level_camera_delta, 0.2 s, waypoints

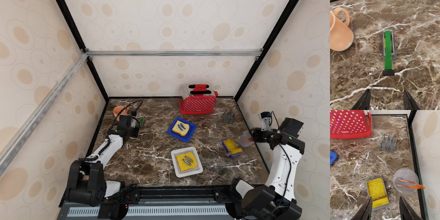R 480 637 384, 0 71 71, 100 0 0, 38. L -199 754 476, 6 75 66, 98 8 -19, 46. Camera 879, 0 77 64, 100 0 0

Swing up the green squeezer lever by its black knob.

R500500500500500500502 L503513512496491490499
